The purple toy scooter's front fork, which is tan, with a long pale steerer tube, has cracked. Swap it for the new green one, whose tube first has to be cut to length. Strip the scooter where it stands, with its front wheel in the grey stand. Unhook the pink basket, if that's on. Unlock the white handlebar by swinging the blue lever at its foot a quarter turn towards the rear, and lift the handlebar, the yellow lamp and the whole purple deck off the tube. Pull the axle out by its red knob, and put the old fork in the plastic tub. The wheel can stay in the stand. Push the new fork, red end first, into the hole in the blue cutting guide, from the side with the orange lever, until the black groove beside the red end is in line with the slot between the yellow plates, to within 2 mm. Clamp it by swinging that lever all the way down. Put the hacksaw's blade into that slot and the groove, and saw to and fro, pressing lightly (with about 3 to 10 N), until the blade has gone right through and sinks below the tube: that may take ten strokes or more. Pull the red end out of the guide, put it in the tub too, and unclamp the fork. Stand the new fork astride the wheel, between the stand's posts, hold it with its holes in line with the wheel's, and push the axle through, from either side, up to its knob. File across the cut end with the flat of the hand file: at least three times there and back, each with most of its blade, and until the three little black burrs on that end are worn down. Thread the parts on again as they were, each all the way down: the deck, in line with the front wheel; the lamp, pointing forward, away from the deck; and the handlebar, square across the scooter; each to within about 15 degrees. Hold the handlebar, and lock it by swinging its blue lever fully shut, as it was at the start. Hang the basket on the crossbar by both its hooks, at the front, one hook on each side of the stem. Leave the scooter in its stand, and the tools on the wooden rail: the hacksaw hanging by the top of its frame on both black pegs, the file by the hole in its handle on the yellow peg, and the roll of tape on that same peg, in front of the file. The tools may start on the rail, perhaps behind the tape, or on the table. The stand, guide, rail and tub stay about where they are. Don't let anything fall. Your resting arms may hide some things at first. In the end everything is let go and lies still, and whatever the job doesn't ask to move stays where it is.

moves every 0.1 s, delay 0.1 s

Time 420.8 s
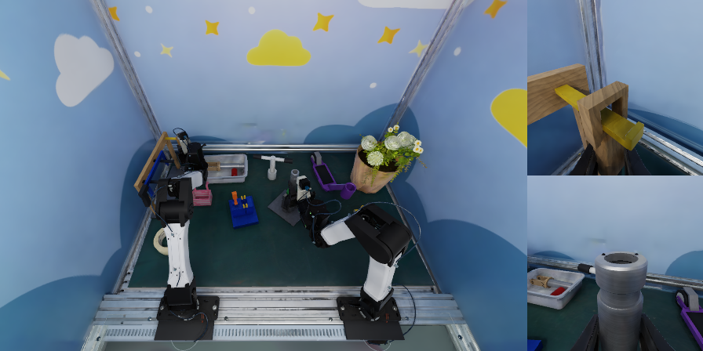C549 R532671390471491595596497529031 L405670445435504576576501565023

L513503497
L513504497
L512504497
L511504497
L511503497
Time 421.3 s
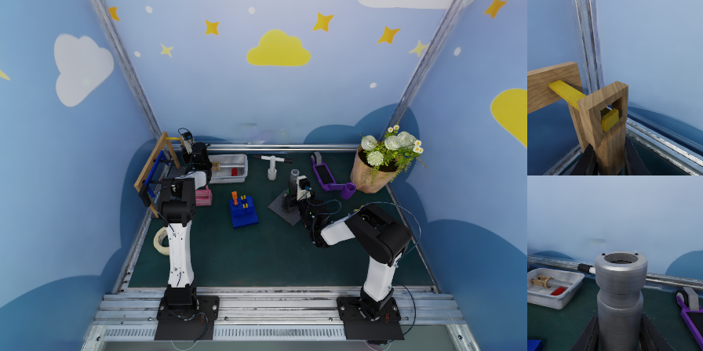C549 R532671390471491595596497529031 L409670445434504575575501566023

L511503497
L510503497
L508503497
L505504497
L501505496
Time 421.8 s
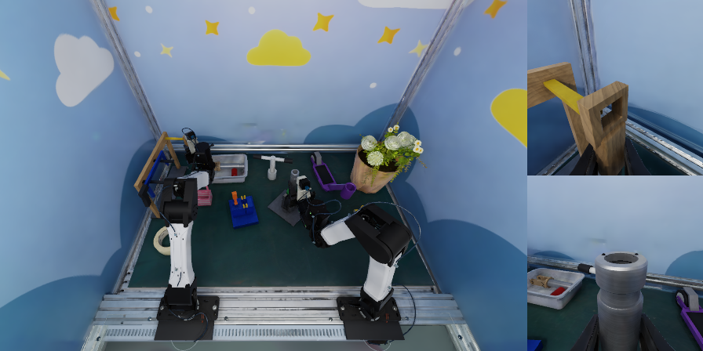C549 R532671390471491595596497529031 L412669445435503576576500565023

L500508496
L499509497
L500508497
L500507498
L500506498
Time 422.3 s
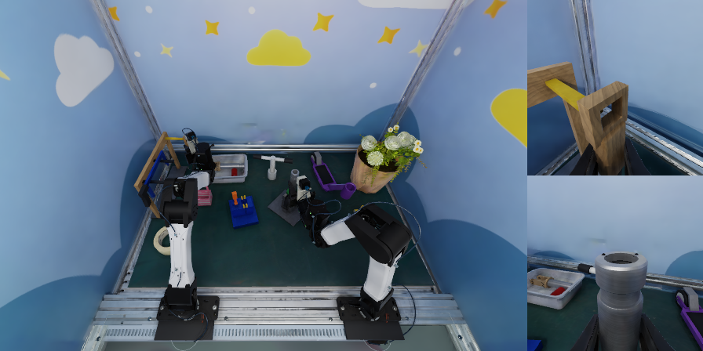C549 R532671390471491595596497529031 L412670444434504575575501566023

L500504499
L501503500
hold
hold
hold
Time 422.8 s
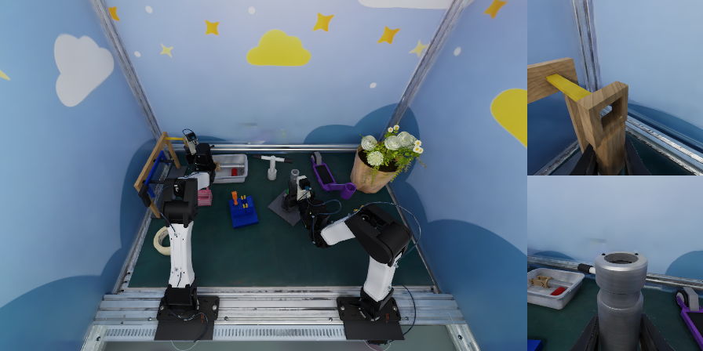C549 R532671390471491595596497529031 L412671444434504575575501566023

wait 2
L503487500
L506473500
L510462496500501496490
L513452494501502492490
L518455488501502485490
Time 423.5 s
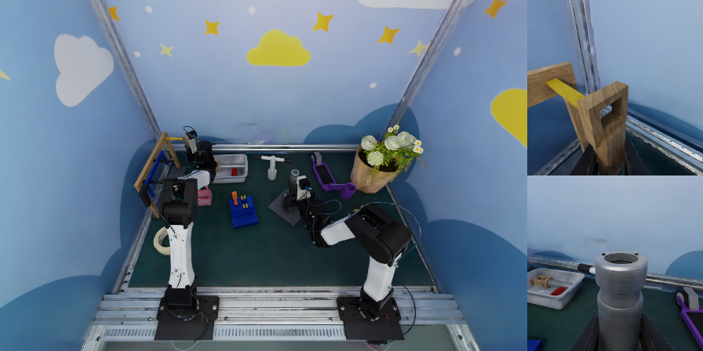C549 R532671390471491595596497529031 L415662443435508576576498565023

L521466484499502479490
L524480481496503475490
L524491480493503473490
L523496479492504472490
L522497479492504472490
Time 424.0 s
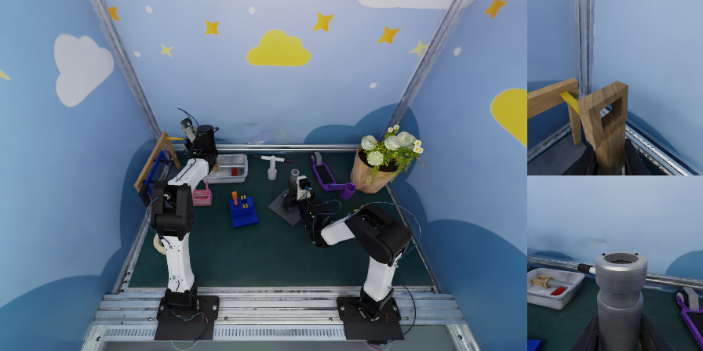C549 R532671390471491595596497529031 L423650436441523578575478563023

L522495477492504472490
L522491477492505471490
L522489476492505471490
L523489475492505471490
L526491474492505471490
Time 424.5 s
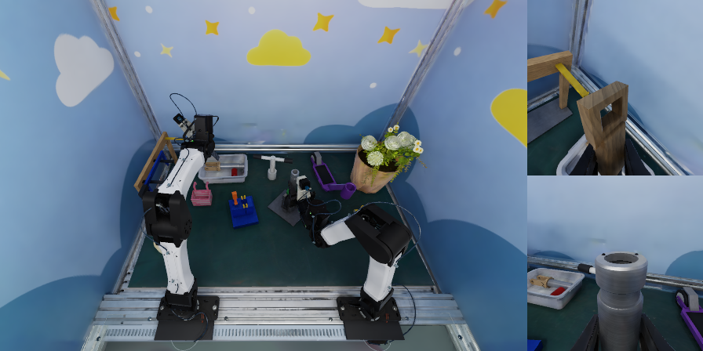C549 R532671390471491595596497529031 L431642428458546579565455561023

L529494473492505471490
L534497472491505471490
L539497471492505471490
L544500471492505472490
L546502471493504474490
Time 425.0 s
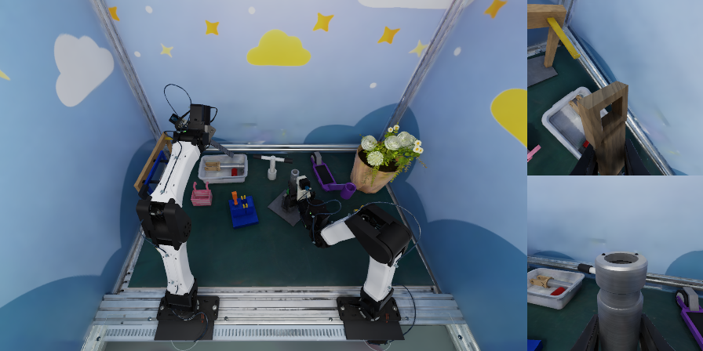C549 R532671390471491595596497529031 L444638419480561577550439561023

L540502477494503478490
L539503479495503480490
L540505481495502481490
L543506480496502482490
L533507485496502486490
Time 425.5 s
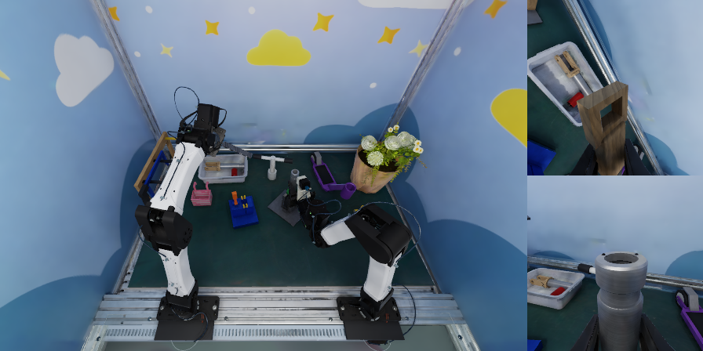C549 R532671390471491595596497529031 L460637411498566575538431561023

L532512486495501487490
L534513487496501487490
L539516485495501487490
L533511489497501489490
L534507492499501489490
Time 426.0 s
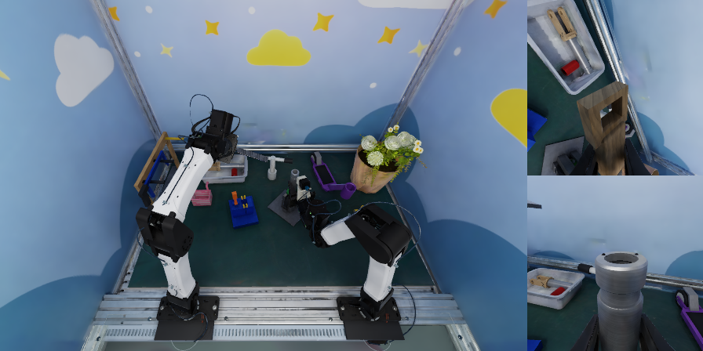C549 R532671390471491595596497529031 L474642405509569572530429564023

L534508492499500489490
L539510490499500488490
L532508493499500490490
L532509493499500491490
L530509495499500491490
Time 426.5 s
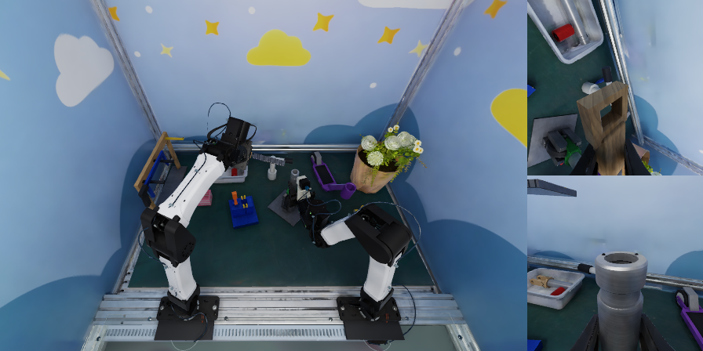C549 R532671390471491595596497529031 L486644401516568571523427565023

L529511495499499492490
L528510495499500493490
L521507497500499494490
L513509500500499496490
L508512502
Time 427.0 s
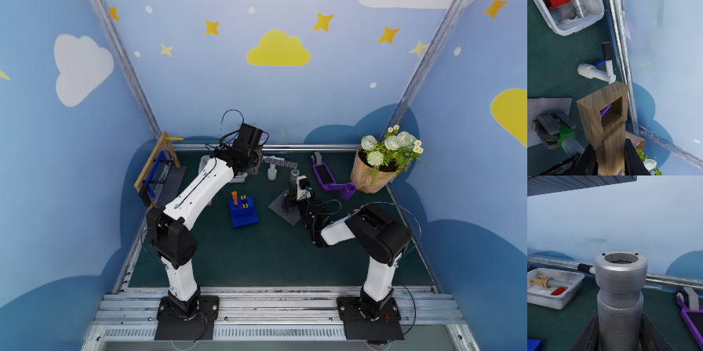C549 R532671390471491595596497529031 L496648398522568570518427566023

L506512502
L504511502
L505509502
L504508502
L504507502501499499490
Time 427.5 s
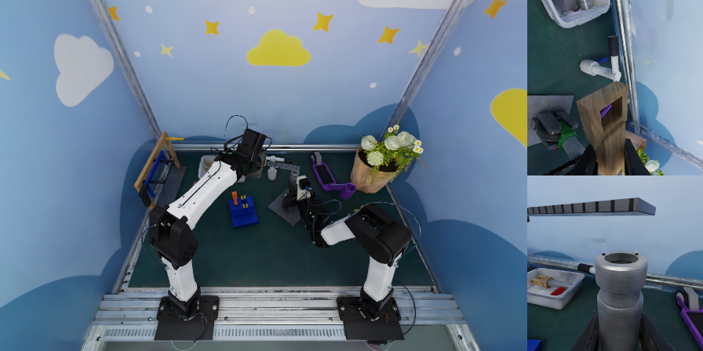C549 R532671390471491595596497529031 L498652398523568570517427566023

L503507502
L501505502
L500502502
L499501502
L499501501
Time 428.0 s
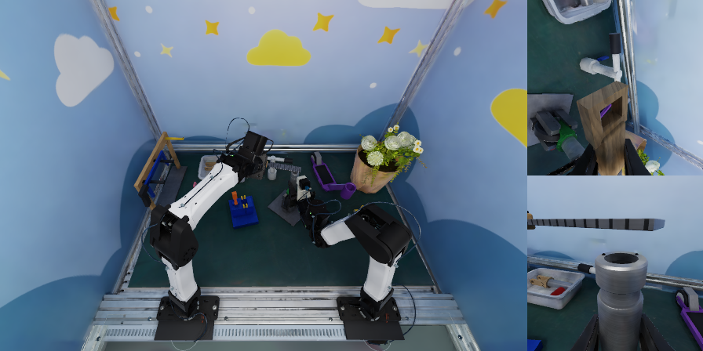C549 R532671390471491595596497529031 L499653398523567570516426566023

L499502501
hold
hold
hold
hold
